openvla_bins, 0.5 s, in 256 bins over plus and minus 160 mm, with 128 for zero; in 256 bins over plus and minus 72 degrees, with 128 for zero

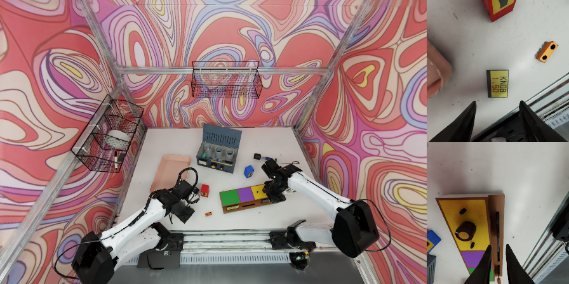R 284 281 814, -1 64 76, 18 75 -63, 21. L -140 341 792, 11 53 84, 76 49 -41, 61. Camera 886, 0 -64 -77

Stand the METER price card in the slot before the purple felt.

130 144 141 127 129 127 54 128 128 128 128 128 128 174
